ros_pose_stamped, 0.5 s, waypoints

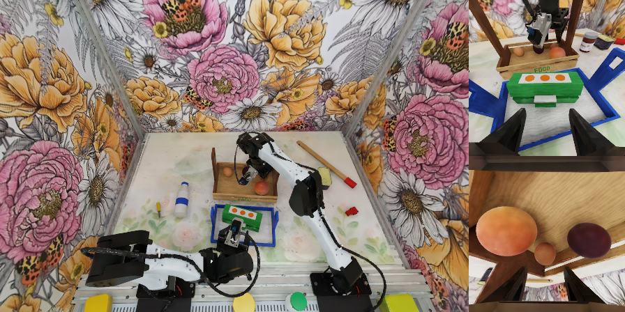R 440 -63 75, 21 -23 -95, 75 67 0, 57. L 163 53 87, 86 -30 -41, -33 -95 1, 63. Camera -126 71 889, 63 -1 -78, -1 -100 0
right_pose: {position: {x: 0.4397, y: -0.0630, z: 0.0747}, orientation: {x: 0.403, y: 0.901, z: -0.065, w: 0.144}}
right_gripper: {position: 0.0570}
left_pose: {position: {x: 0.1634, y: 0.0526, z: 0.0871}, orientation: {x: 0.829, y: -0.135, z: 0.535, w: 0.095}}
left_gripper: {position: 0.0632}

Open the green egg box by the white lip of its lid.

right_pose: {position: {x: 0.4395, y: -0.0633, z: 0.0778}, orientation: {x: 0.401, y: 0.902, z: -0.059, w: 0.145}}
right_gripper: {position: 0.0561}
left_pose: {position: {x: 0.1670, y: 0.0539, z: 0.0906}, orientation: {x: 0.819, y: -0.127, z: 0.553, w: 0.084}}
left_gripper: {position: 0.0622}
